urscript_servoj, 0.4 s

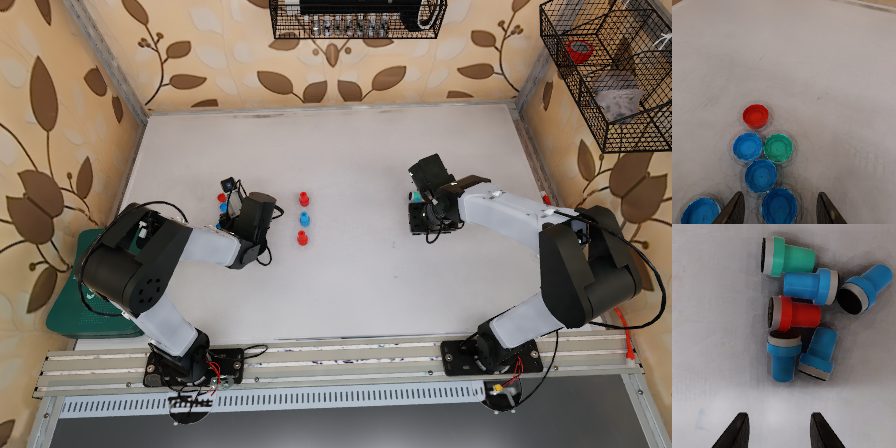R joints 23 85 50 -35 9 21, 296 -205 53, 36 -1 -93, 1 -100 1, 39. L joints -29 95 31 21 -43 -33, 359 242 41, 79 35 -51, 41 -91 0, 44. Camera -174 10 831, 52 -1 -85, -3 -100 -1
servoj([0.4085, 1.4874, 0.8657, -0.6107, 0.1526, 0.3736]) # right
rq_move(159) # right
servoj([-0.5007, 1.6663, 0.5394, 0.3607, -0.7529, -0.5834]) # left
rq_move(145) # left

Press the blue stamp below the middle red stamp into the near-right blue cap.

servoj([0.4034, 1.5583, 0.7901, -0.4645, 0.1594, 0.3984]) # right
rq_move(157) # right
servoj([-0.5002, 1.8177, 0.5040, 0.5451, -0.7775, -0.5807]) # left
rq_move(146) # left
